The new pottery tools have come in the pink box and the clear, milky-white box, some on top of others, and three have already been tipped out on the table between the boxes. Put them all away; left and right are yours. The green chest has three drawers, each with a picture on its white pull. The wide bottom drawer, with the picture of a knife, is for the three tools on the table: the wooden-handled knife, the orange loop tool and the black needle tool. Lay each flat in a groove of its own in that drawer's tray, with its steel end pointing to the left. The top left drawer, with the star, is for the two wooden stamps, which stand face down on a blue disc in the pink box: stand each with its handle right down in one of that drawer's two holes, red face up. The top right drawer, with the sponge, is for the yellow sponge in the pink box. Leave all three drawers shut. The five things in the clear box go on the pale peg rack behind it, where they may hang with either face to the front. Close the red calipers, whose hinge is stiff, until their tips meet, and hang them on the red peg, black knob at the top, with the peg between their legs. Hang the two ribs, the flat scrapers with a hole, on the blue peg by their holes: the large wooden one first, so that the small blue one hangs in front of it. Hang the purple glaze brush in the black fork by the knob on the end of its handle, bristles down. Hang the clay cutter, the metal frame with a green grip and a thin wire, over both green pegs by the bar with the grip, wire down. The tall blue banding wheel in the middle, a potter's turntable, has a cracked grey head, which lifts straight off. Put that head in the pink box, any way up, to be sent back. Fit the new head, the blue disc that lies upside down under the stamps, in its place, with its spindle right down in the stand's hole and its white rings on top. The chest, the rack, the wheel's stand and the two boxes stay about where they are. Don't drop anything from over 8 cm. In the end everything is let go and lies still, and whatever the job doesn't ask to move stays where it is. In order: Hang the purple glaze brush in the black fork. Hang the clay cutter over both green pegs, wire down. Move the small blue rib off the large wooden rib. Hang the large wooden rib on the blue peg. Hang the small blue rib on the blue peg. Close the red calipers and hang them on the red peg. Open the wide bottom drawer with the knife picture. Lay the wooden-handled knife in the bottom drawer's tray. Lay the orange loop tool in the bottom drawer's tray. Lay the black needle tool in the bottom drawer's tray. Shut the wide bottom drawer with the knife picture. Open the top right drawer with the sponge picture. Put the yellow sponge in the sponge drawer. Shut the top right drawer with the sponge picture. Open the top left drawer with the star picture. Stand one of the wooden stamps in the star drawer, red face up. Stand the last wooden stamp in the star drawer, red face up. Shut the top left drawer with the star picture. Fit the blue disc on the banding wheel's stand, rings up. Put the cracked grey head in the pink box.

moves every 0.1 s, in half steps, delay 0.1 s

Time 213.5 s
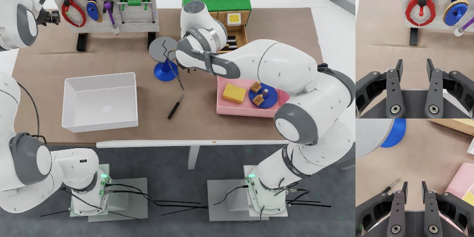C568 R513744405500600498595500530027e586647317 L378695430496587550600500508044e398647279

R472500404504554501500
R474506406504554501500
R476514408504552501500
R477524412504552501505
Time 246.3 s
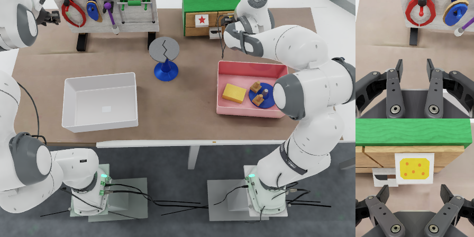C568 R567745471498588548600500504088e591651332 L378695430496587550600500508044e398647279

R504510517
R505508511
R505508509
R505508509
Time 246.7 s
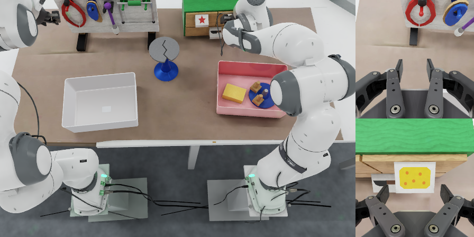C568 R567746475498588547600500504088e591653336 L378695430496587550600500508044e398647279

R505506505
R506506503
R506506503
R504506499
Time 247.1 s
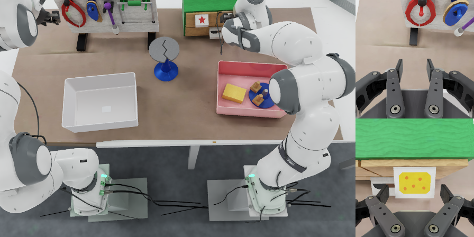C568 R567747476498588547600500504088e590654337 L378695430496587550600500508044e398647279

R504506497
R505506495
R505504493
R505504493498500500460
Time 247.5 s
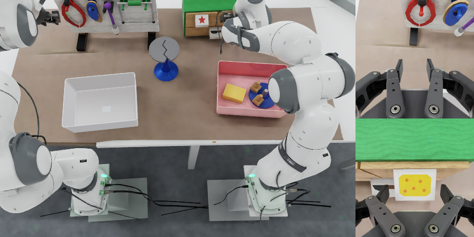C568 R567747477498588547600500504088e590654338 L378695430496587550600500508044e398647279

R505502493498500500460
R503502492498500500460
R503500494500500500460
R503500494500500500460
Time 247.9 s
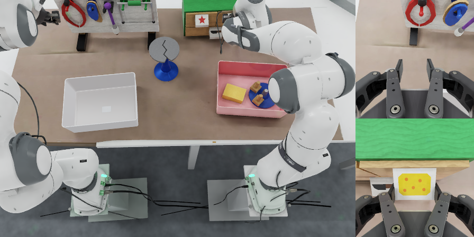C568 R567747477498588547600500504063e590654338 L378695430496587550600500508044e398647279

R503500494500500500460
R503500494500500500460
R503500494
R503500494
R503500494
R503500494
R503500494
R503500494
R503500494
R503500494
R503500494
R503500494
R503500494
R503500494
R503500494
R503500494
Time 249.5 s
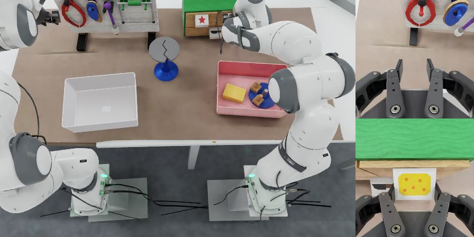C568 R567747477498588547600500504063e590654338 L378695430496587550600500508044e398647279

R503500496
hold
hold
hold
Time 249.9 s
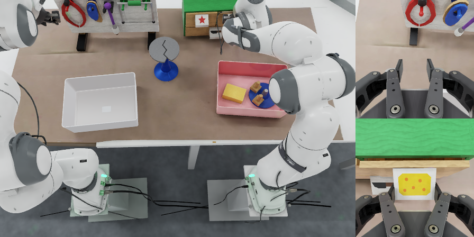C568 R567747476498589546600500504063e590654337 L378695430496587550600500508044e398647279

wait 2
R503500474
R507502446
R507502416
R510502396
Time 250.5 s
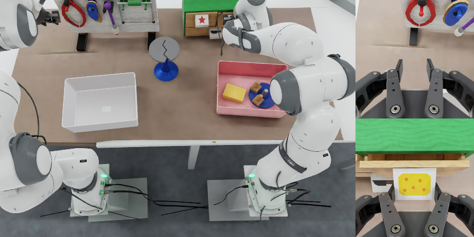C568 R567747473497588547600501505063e591653335 L378695430496587550600500508044e398647279

R508502412
R508502408
R510500412
R508500426
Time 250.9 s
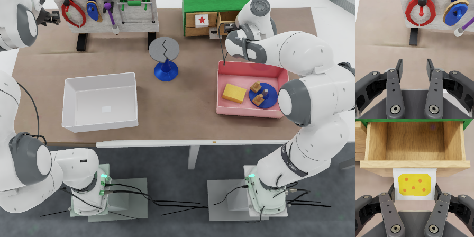C568 R567747460496588546600502505063e593648325 L378695430496587550600500508044e398647279

R507500432
R508500441
R507500448
R506500456
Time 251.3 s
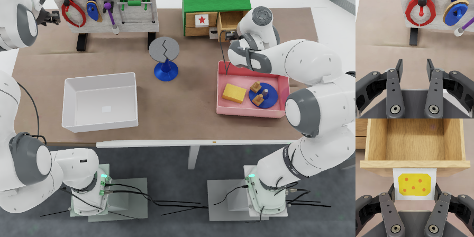C568 R568747451496588546600502505063e596646317 L378695430496587550600500508044e398647279

R507500465
R506500471
R505500474
R505500478
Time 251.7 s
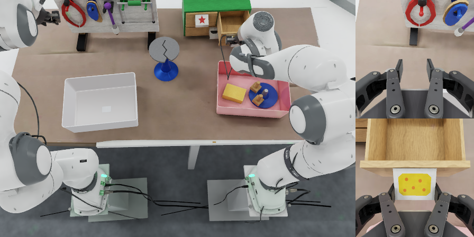C568 R568747445496588546600502505063e597644313 L378695430496587550600500508044e398647279

R504500484
R504500486
R504500484
R506500489
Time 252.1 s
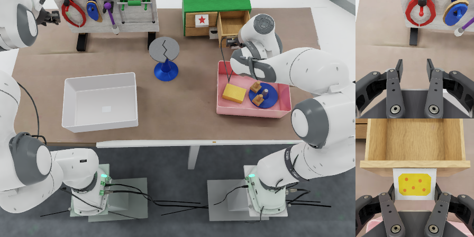C568 R568747443496588546600502505063e597644310 L378695430496587550600500508044e398647279

R505500491
R505500495
R504500497
R504500497
R504500497
R504500497
R504500497
R504500497
R504500497501502496521
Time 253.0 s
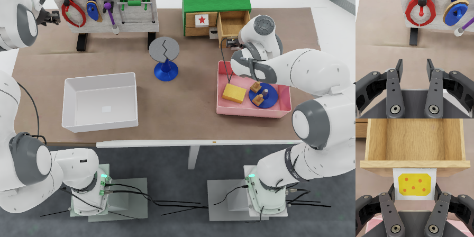C568 R568747442496588547600502505063e598644310 L378695430496587550600500508044e398647279

R504500497501502496521
R504500497501502496521
R504498499501502496516
R499486506
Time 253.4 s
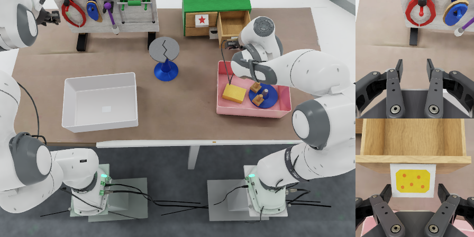C568 R569749441497589545600500506082e598644309 L378695430496587550600500508044e398647279

R493482509
R491484509
R491490509
R493494507
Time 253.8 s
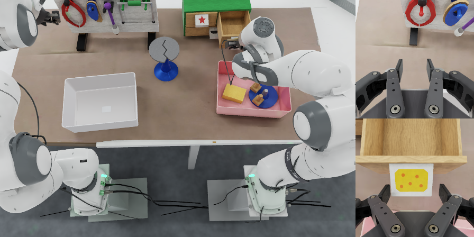C568 R569748441498588547600500505084e598644309 L378695430496587550600500508044e398647279

R497500506
R499502504
R501504504
R499504504
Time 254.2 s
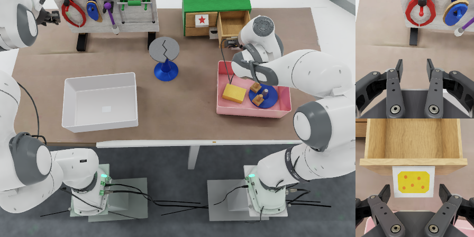C568 R569747441498588547600500505084e598644308 L378695430496587550600500508044e398647279

R499506504
R499506504
R499506504
R499506504
R499506504
R499504504
R499504504
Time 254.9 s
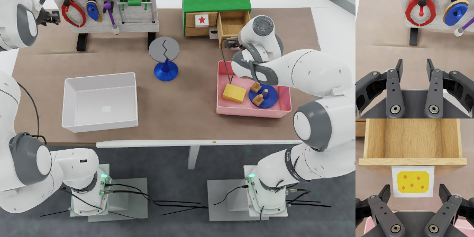C568 R569747441498588547600500504084e598644309 L378695430496587550600500508044e398647279

R499502504
hold
hold
hold
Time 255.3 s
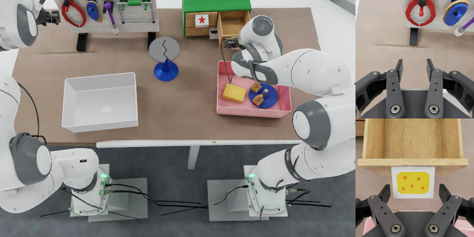C568 R569747441498589546600500504084e598644309 L378695430496587550600500508044e398647279

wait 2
R500462486500498500500
R499426474500494500500
R498426453495484495500
R497436429491472493500
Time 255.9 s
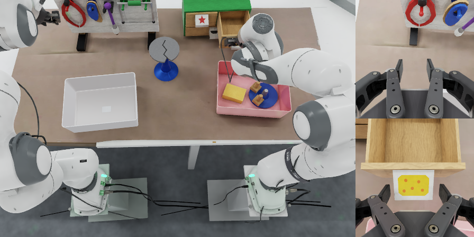C568 R569744442499588547600499505084e598644308 L378695430496587550600500508044e398647279

R496464411485462492500
R497490403483454494500
R497510399481450493500
R495520397479448493500
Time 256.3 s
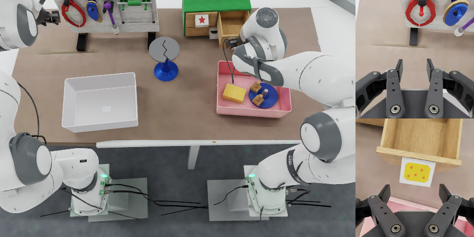C568 R569739434497591541597493522084e601643301 L378695430496587550600500508044e398647279

R494522396479448491500
R492522396481448493500
R490520396481448493500
R492518396481448493500
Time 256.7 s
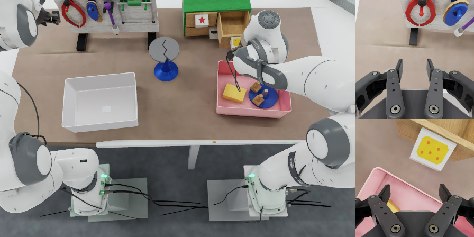C568 R569743424495595530588490546084e604643298 L378695430496587550600500508044e398647279

R492518394480448495500
R492516396480448495500
R492518396478446495500
R490518396478446495500
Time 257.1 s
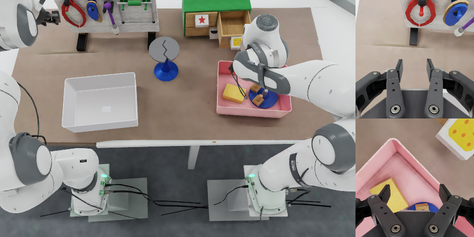C568 R568748413497598519573490567084e606643295 L378695430496587550600500508044e398647279

R489516400480450497500
R490512410482456498500
R493510418486462500500
R494504435490472503500
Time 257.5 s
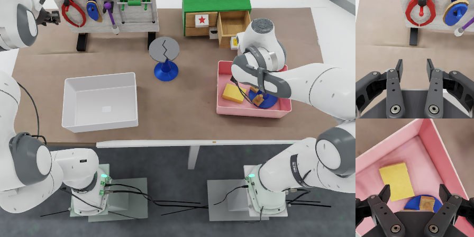C568 R567751403500600508554494584084e608644293 L378695430496587550600500508044e398647279

R498502441492476503500
R499500445492478503500
R499498447492480503500
R497498447494480503500
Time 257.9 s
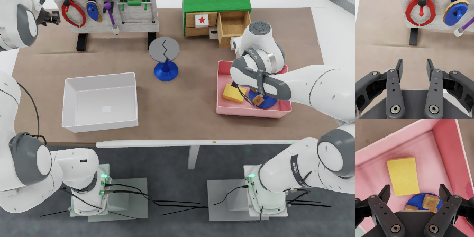C568 R567753399501600505547496588084e608644293 L378695430496587550600500508044e398647279

R497498449494480503500
R499500449494480503500
R501498450494482503500
R502496456496486503500
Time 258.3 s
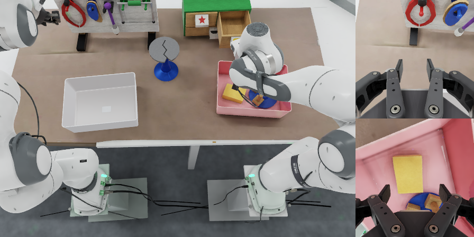C568 R567754396502600502541498591084e609644293 L378695430496587550600500508044e398647279

R501494462497490504500
R500492466497492504500
R502492468499492504500
R502492468499492504500
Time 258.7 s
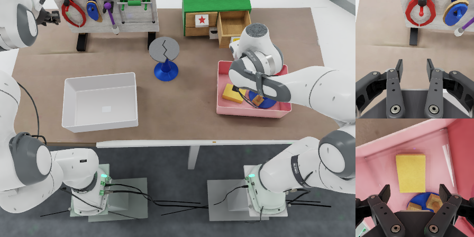C568 R566754395502600501539499592084e609644292 L378695430496587550600500508044e398647279

R502492470499492504500
R502490472499494504500
R501490480
R499492490
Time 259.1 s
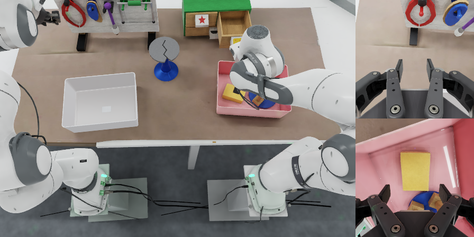C568 R567754392502600500536499593084e611644290 L378695430496587550600500508044e398647279

R499496496
hold
R497502504
R497502506
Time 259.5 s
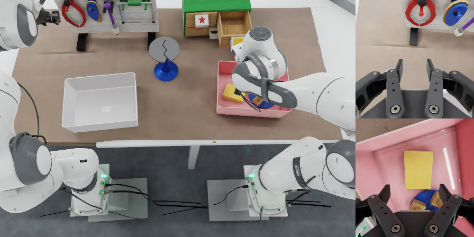C568 R567753390501600501535499594084e612645287 L378695430496587550600500508044e398647279

R497502506
R497502506
R497502506
R497502506
R497502506
R497502506
R497502506
R497502506
R499504506
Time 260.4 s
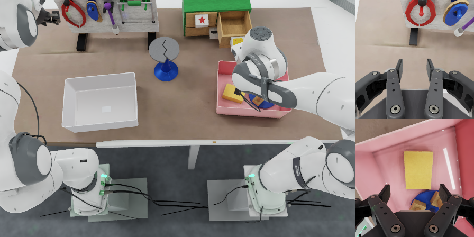C568 R567753391500600501536499593084e612645288 L378695430496587550600500508044e398647279

R499504504
hold
hold
hold
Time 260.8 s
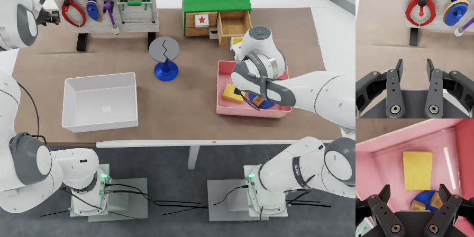C568 R567753391501600500536500593084e612644289 L378695430496587550600500508044e398647279

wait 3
R499526506
R498554512
R498554512
R498566514
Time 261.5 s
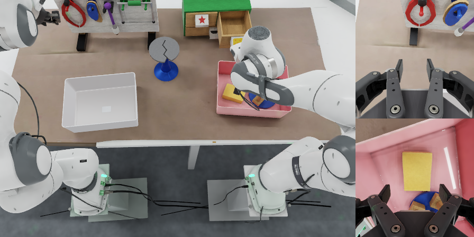C568 R567756392501600500536500593084e610644290 L378695430496587550600500508044e398647279

R496566512
R497552508
R497550506
R498544502
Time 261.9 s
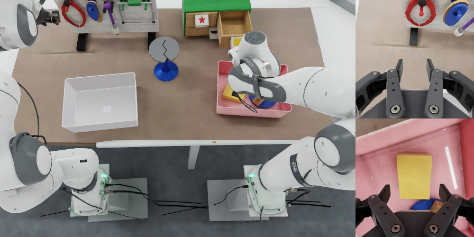C568 R567764393501600499536501593084e607643296 L378695430496587550600500508044e398647279

R498536502
R498534500
R498532500
R496530499
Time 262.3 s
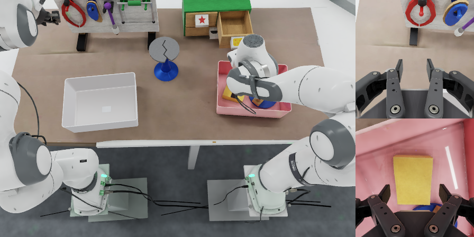C568 R567768394502600499536501593084e605643299 L378695430496587550600500508044e398647279

R496526497
R496526497
R496526497
R498522498
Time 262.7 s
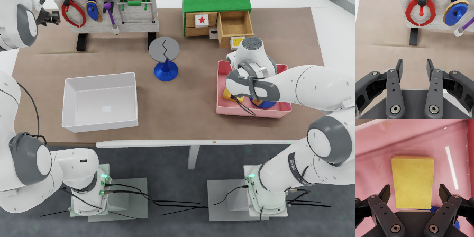C568 R567771394502600499536501593084e604643301 L378695430496587550600500508044e398647279

R498520498
R498518500
R496514499
R496512499
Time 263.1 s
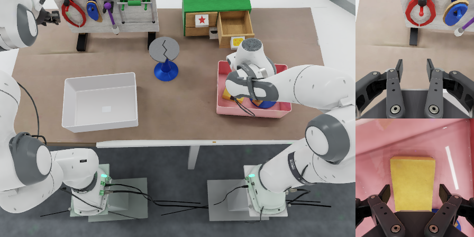C568 R567773394502600499536501593084e603643302 L378695430496587550600500508044e398647279

R496510497
R498508498
R498508498503500504460
R498508498502500502460
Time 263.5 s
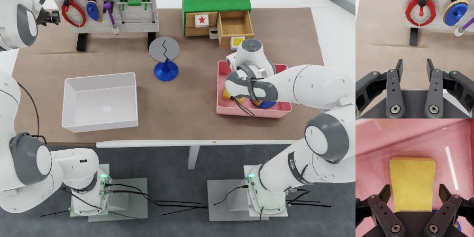C568 R567774394501600499536500593084e603643302 L378695430496587550600500508044e398647279

R498504498502500502460
R498502498500500500460
R498500498500500500460
R500498500500500500460
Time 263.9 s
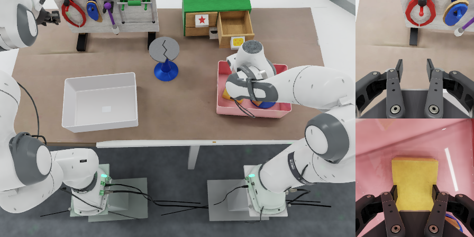C568 R566775394500600500536500593058e603643302 L378695430496587550600500508044e398647279

R500498500500500500460
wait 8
R502450500
R504404501
R507362505500502500490
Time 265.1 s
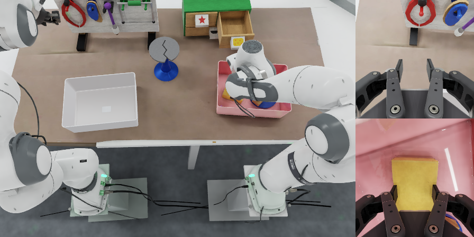C568 R566773394500600500536500593058e604643301 L378695430496587550600500508044e398647279

R511336510500504500490
R514340530502512500490
R516356550502518498490
R517392567500526498490
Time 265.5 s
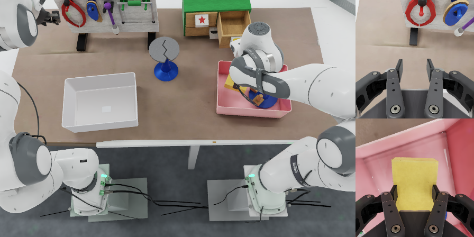C568 R566753398499600501537500593058e608644295 L378695430496587550600500508044e398647279

R516422579499530496490
R515444585495532495490
R513470568493526493490
R512476574493526493490
